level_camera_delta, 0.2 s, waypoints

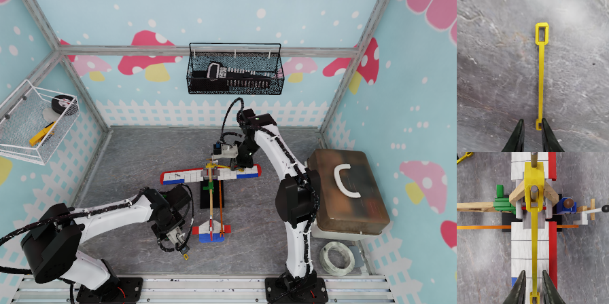R 25 709 498, -42 91 -2, -7 -1 100, 18. L -190 844 290, 7 100 -2, -77 4 -63, 19. Camera 883, 1 78 63, 100 -1 0

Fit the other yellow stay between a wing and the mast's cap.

R500499500500501500501 L496523493497501503499
